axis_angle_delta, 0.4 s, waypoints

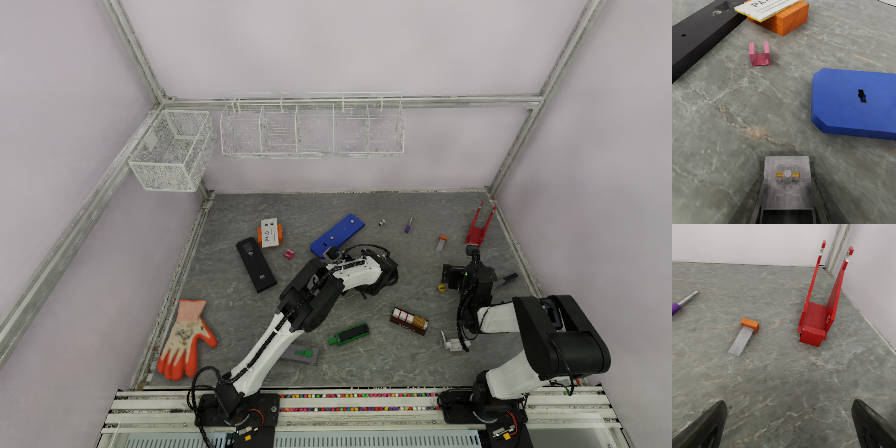R 372 -342 67, 88 -27 -39, -22 -96 16, 92. L 382 76 17, 54 66 -52, 77 -63 0, 33. Camera -118 54 881, 63 0 -78, -1 -100 -1

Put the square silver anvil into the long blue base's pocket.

right position: 0.0 0.0 0.0
left position: 0.5 0.2 -0.2; rotation: 0.79 -0.52 -0.32 3.5; gripper: 0.0
